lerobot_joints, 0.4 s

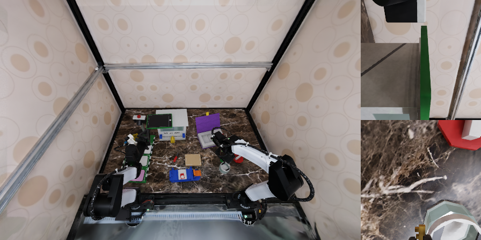R joints 30 84 54 -58 15 79, 231 -224 79, 15 -21 -97, -76 -65 2, 7. L joints -1 73 12 60 12 -90, 349 260 192, 97 -24 0, 0 1 100, 46. Camera -130 60 887, 64 -1 -76, -1 -100 0
{"right_j1.pos": 29.6, "right_j2.pos": 84.2, "right_j3.pos": 54.0, "right_j4.pos": -58.4, "right_j5.pos": 15.0, "right_j6.pos": 79.0, "right_grip.pos": 7, "left_j1.pos": -0.9, "left_j2.pos": 72.6, "left_j3.pos": 11.7, "left_j4.pos": 60.3, "left_j5.pos": 12.3, "left_j6.pos": -90.1, "left_grip.pos": 48}

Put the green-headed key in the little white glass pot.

{"right_j1.pos": 31.9, "right_j2.pos": 77.8, "right_j3.pos": 49.6, "right_j4.pos": -62.8, "right_j5.pos": 16.2, "right_j6.pos": 94.8, "right_grip.pos": 0, "left_j1.pos": -0.9, "left_j2.pos": 72.6, "left_j3.pos": 11.7, "left_j4.pos": 60.3, "left_j5.pos": 12.3, "left_j6.pos": -90.1, "left_grip.pos": 47}
